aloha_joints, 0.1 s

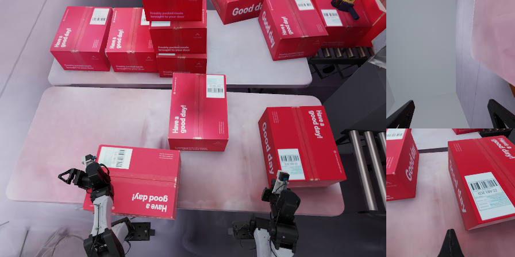R joints -11 29 55 -60 0 0, 182 -346 287, 82 -16 -55, -20 -98 -1, 0. L joints 21 65 30 13 -61 70, 217 551 220, 11 98 -18, -2 -18 -98, 94. Camera -17 0 1248, 42 -1 -91, -1 -100 1
[0.364, 1.137, 0.521, 0.226, -1.065, 1.225, 0.99, -0.198, 0.504, 0.956, -1.040, 0.002, 0.005, 0.00]

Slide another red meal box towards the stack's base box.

[0.428, 1.187, 0.512, 0.301, -0.984, 1.280, 1.00, -0.198, 0.504, 0.956, -1.040, 0.002, 0.005, 0.00]
